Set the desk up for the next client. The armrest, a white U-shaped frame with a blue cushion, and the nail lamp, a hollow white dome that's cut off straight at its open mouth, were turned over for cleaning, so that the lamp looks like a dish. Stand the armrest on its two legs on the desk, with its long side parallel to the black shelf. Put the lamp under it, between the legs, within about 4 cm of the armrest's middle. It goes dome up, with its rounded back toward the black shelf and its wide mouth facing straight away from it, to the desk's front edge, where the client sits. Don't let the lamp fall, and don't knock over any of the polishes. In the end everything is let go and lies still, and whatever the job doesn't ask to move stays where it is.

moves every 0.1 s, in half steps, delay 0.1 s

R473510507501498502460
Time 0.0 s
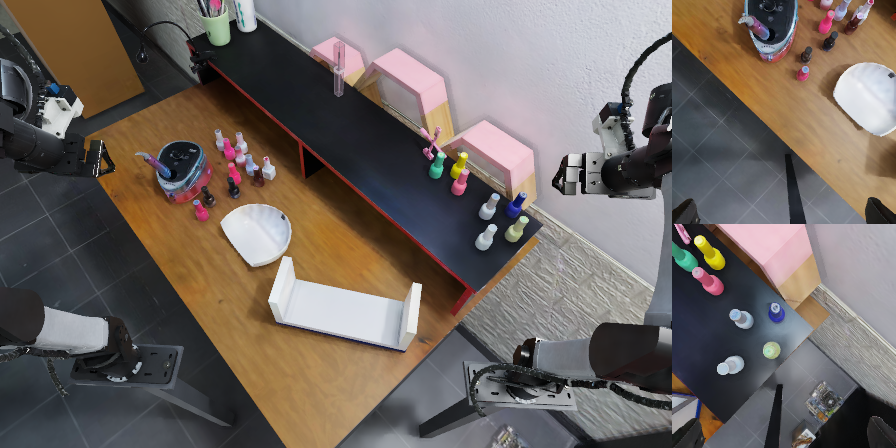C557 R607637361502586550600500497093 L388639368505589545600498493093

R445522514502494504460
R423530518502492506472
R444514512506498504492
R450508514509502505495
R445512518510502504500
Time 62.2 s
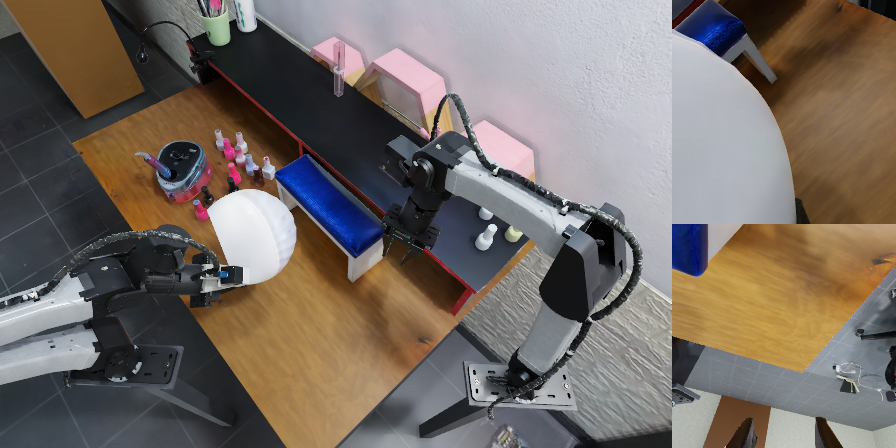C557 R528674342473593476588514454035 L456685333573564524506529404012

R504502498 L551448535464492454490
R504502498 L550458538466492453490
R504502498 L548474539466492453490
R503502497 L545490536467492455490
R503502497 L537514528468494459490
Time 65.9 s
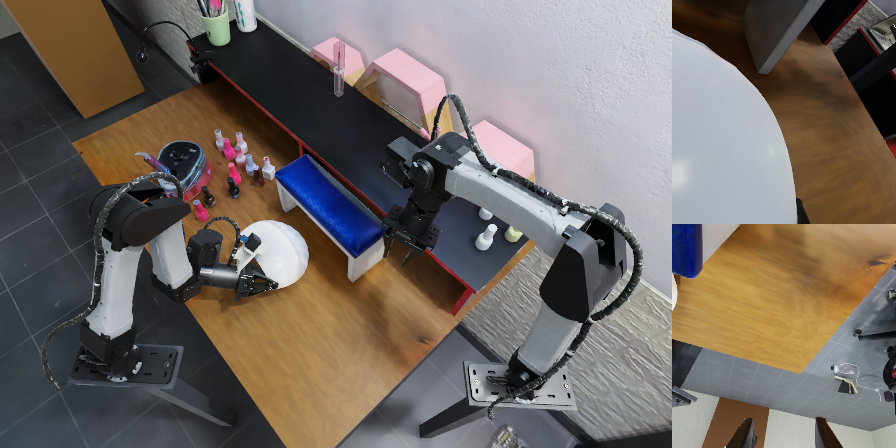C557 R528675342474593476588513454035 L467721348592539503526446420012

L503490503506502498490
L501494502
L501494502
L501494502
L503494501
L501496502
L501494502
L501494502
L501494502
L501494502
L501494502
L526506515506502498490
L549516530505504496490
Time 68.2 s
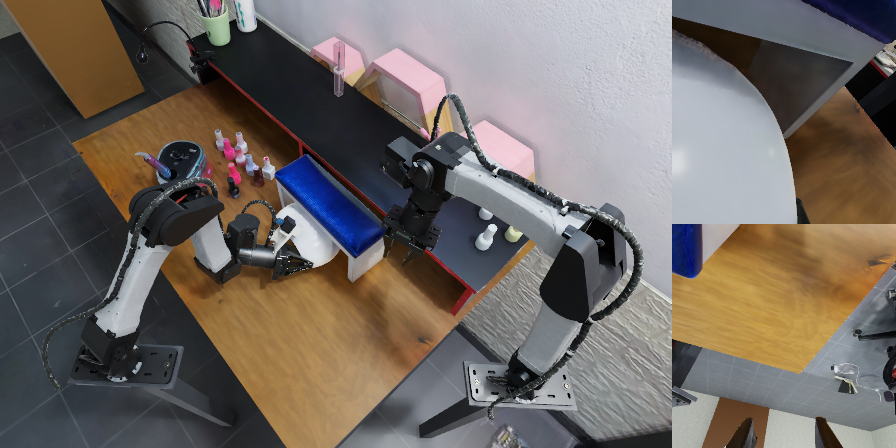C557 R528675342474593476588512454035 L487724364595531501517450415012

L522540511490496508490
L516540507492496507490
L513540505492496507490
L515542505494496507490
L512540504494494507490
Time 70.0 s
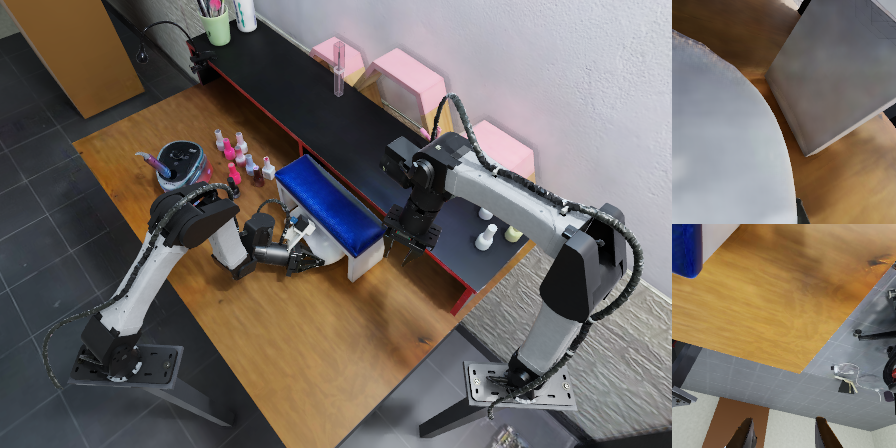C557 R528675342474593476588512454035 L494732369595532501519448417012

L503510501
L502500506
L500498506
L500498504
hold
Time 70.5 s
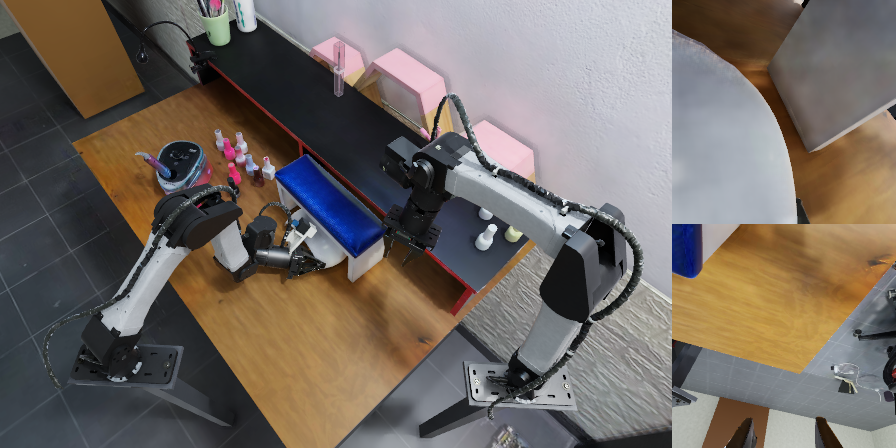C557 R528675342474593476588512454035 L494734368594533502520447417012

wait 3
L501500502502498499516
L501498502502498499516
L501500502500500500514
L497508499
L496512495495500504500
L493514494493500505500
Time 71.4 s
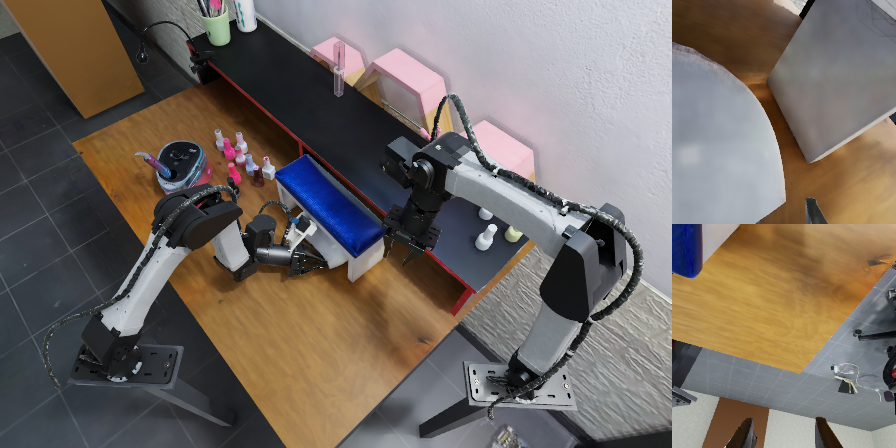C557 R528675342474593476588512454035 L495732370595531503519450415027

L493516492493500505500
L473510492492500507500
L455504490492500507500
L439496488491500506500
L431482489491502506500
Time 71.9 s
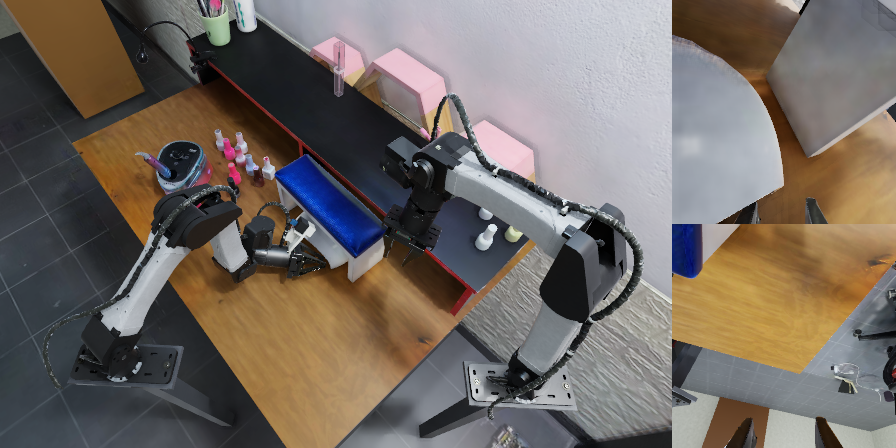C557 R528675342474593476588512454035 L493733369595532503519450415027

L435452494494502502500
L442430491494504502500
L448414484491506504500
L449408480487506505500
L458448476483504507500
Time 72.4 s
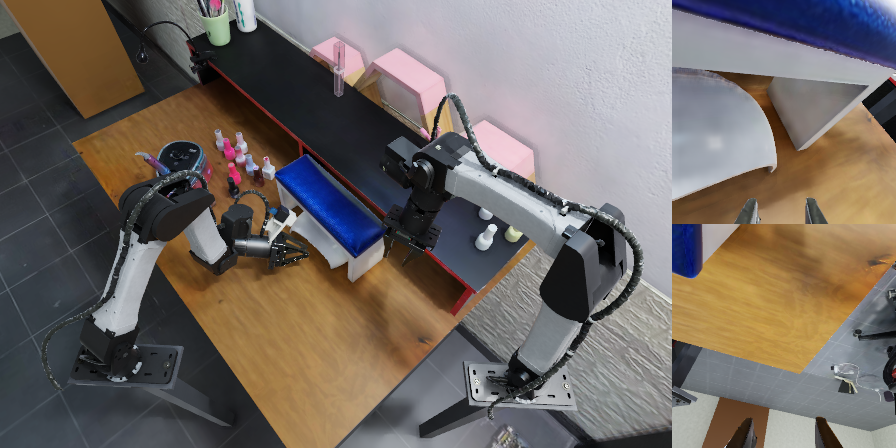C557 R528675342474593476588512454035 L483718371596529506519454413027

L467490472480504510500
L476530469475504512500
L478540468473504513500
L480532472477504512500
L481530473479502511500
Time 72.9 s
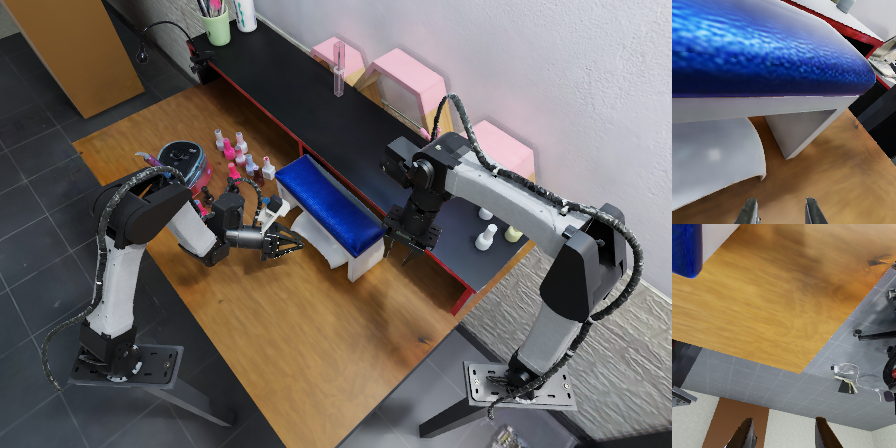C557 R528675342474593476588512454035 L481711371596529505518455413027

L481528475480502510500
L482526477480502508500
L481524475481502508500
L482524477480502508500
L481526475480502508500
L482524477481502508500
L482524477481502508500
L482524477481502508500
L482524477481502508500
L482524477481502508500
L484522481481502508500
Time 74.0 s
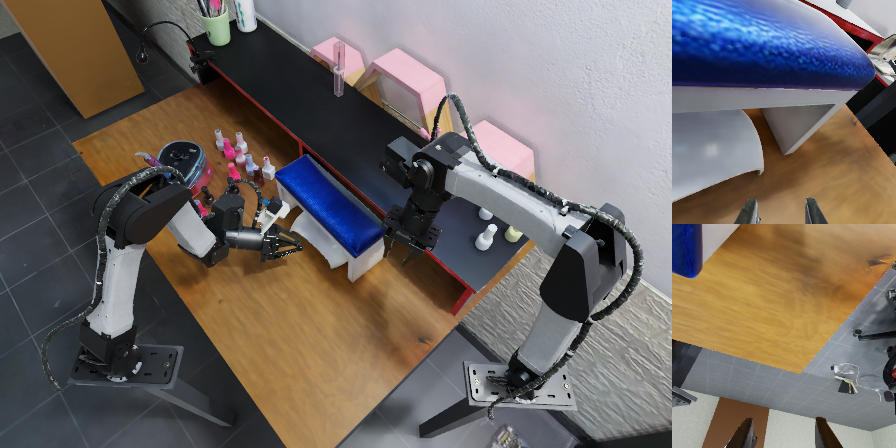C557 R528675342474593476588512454035 L480712369595530504518453414027

L488516487485500506500
L493508492491500504500
L496506495494500502500
L498504494494500502500
L498504496
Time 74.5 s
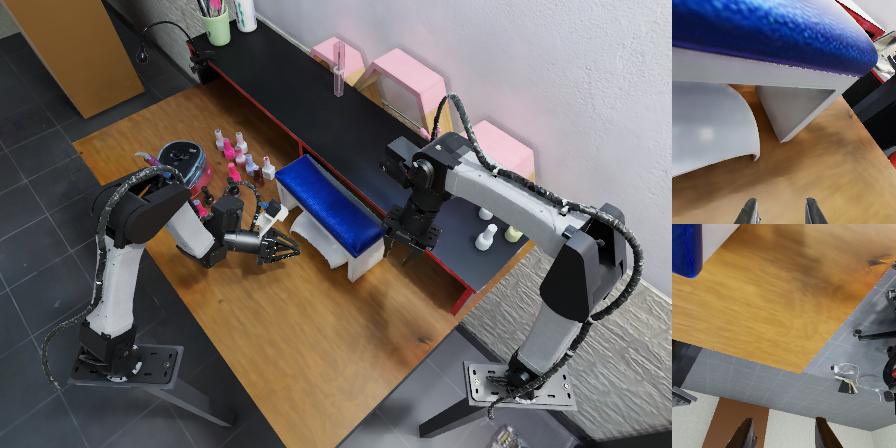C557 R529675342474594476588512454035 L479714368595532502519449416027

L498502496
L498504496
L497502497
L497502497
L498502496
L498502496
L498502496
L498502496
L498502496
L498502496
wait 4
L501496502
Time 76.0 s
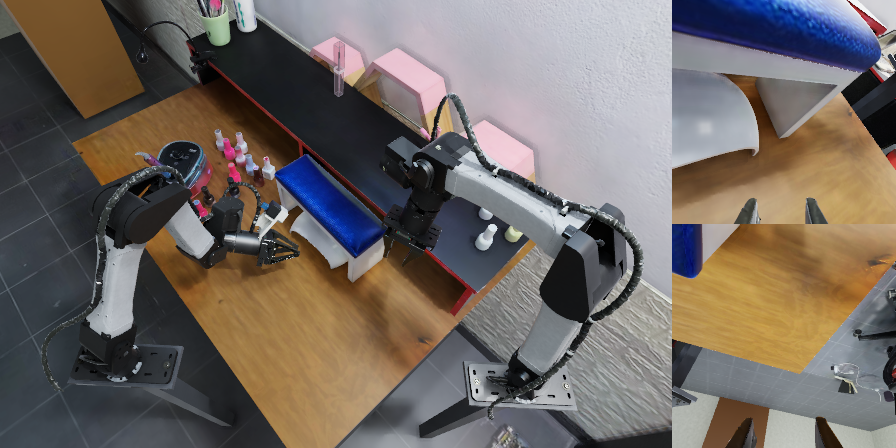C557 R529675342474594476588512454035 L478715367594533502519448417027

L501496502
L501496502
L501496502
L501494502
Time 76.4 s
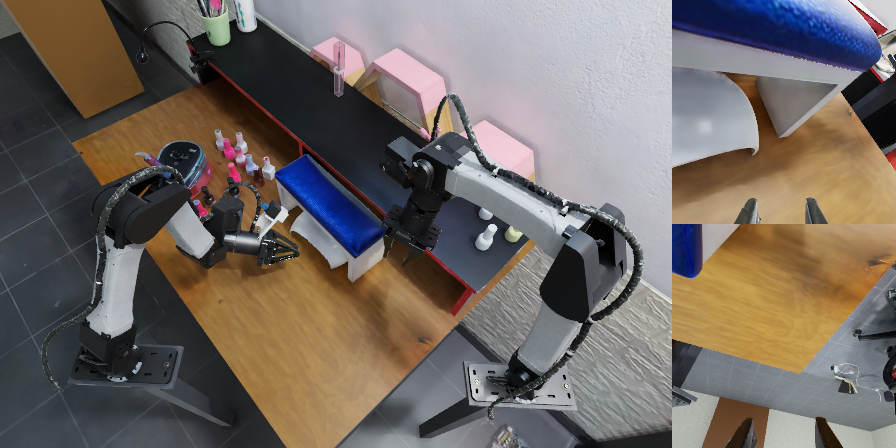C557 R529675342474594476588512454035 L478715367594533502520448417027

done
